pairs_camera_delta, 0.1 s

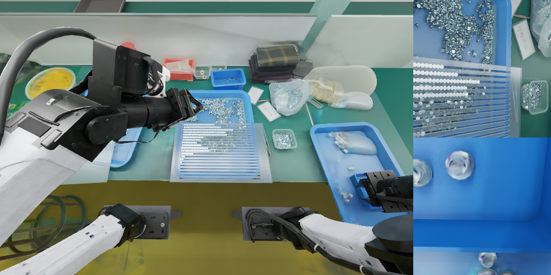R 484 171 474, 16 39 91, 8 91 -41, 27. L -45 -68 398, 56 -15 82, 77 -29 -57, 62. Camera 559, 0 -41 -91

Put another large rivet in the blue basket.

R: position x=-4 y=+11 z=+20 rotation rx=-1.0 ry=-1.9 rz=+0.9 grip=+1 | L: position x=+0 y=+0 z=+0 grip=+1
